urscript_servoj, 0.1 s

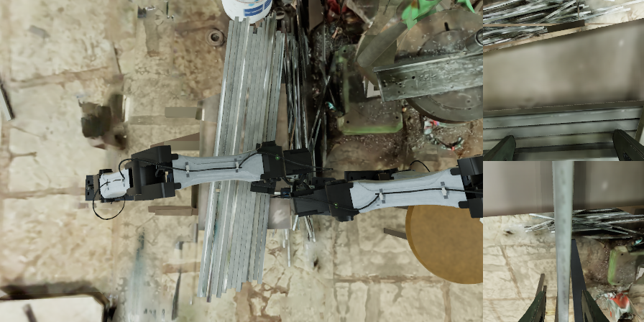R joints 99 83 38 -46 0 13, -32 -203 518, 0 -2 -100, 100 -7 0, 35. L joints -84 134 109 -65 0 14, 47 -47 527, 0 1 -100, -99 15 0, 90. Camera -2 2 1363, 9 2 -100, -2 -100 -2
servoj([1.7257, 1.4469, 0.6677, -0.8080, -0.0056, 0.2310]) # right
rq_move(159) # right
servoj([-1.4636, 2.3360, 1.9036, -1.1418, -0.0020, 0.2528]) # left
rq_move(5) # left

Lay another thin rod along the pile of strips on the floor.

servoj([1.7253, 1.4552, 0.6828, -0.8115, -0.0071, 0.2332]) # right
rq_move(157) # right
rq_move(4) # left
